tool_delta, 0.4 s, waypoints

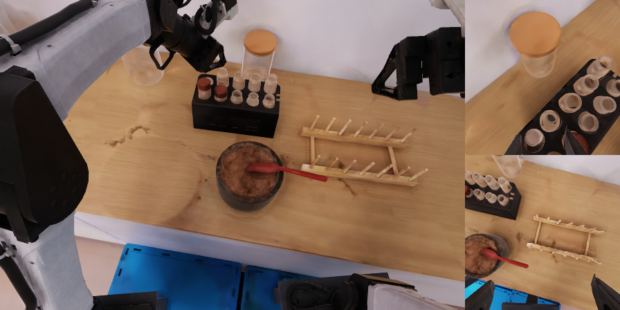R 251 245 240, -6 88 47, 99 1 11, 92. L -24 390 449, 49 75 45, 65 3 -76, 37. Camera 556, 3 89 46, 100 -4 0

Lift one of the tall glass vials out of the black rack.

L499508511497500501499
